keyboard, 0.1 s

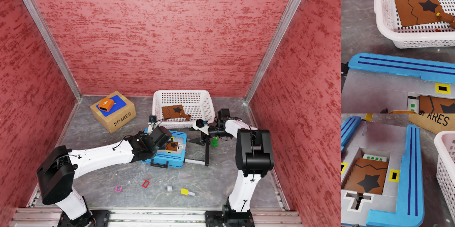R 116 759 495, -91 40 10, 6 -12 99, 57. L -56 719 460, 8 64 77, 100 -7 -5, 23. Camera 882, 1 77 64, 100 -1 0

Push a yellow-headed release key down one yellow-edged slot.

L> d10 f2 w3 i2 e1 x12
